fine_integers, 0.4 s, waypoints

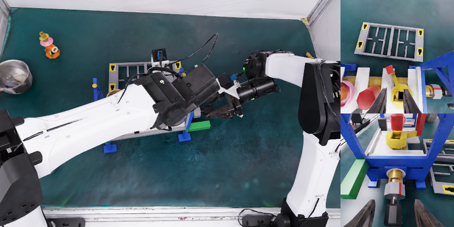R 335 -127 64, -21 90 -39, 98 20 -7, 59. L 320 12 156, 64 11 -76, 17 -99 1, 21. Camera -14 21 724, 44 -5 -90, -2 -100 5
33478,-12688,6434,-13482,-15660,-8059,5853,32029,1198,15647,-28845,-2519,-10715,2103

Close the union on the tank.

33494,-12670,6451,-13484,-15665,-8054,5916,32026,2056,17081,-28690,-2674,-10973,2094
